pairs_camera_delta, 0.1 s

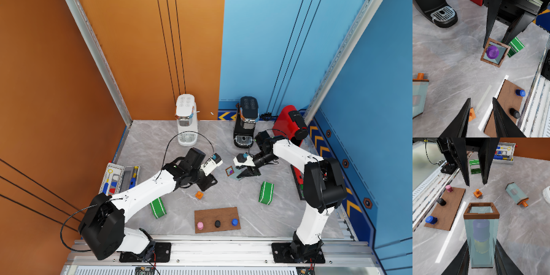R 145 163 847, -77 54 34, -26 -75 61, 36. L 28 184 807, 60 29 75, 55 54 -64, 37. Camera 877, 0 -64 -76

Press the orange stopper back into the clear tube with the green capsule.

R: position x=+1 y=+3 z=+3 rotation rx=-0.6 ry=+0.5 rz=+0.2 grip=-36 | L: position x=-16 y=+4 z=+4 rotation rx=-6.0 ry=-11.3 rz=-4.1 grip=+1
